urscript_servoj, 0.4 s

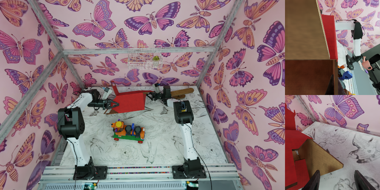R joints 8 148 103 21 -49 6, 601 -85 55, 47 84 -27, 72 -55 -42, 57. L joints 1 117 91 -73 81 56, 378 149 216, 1 -99 -15, -73 -11 67, 3. Camera -107 -27 906, 63 0 -77, -1 -100 -1
servoj([0.1377, 2.5880, 1.7905, 0.3742, -0.8631, 0.1132]) # right
rq_move(98) # right
servoj([0.0242, 2.0414, 1.5930, -1.2679, 1.4088, 0.9692]) # left
rq_move(248) # left

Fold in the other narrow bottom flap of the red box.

servoj([0.1377, 2.5848, 1.7895, 0.3908, -0.8615, 0.1134]) # right
rq_move(95) # right
rq_move(255) # left
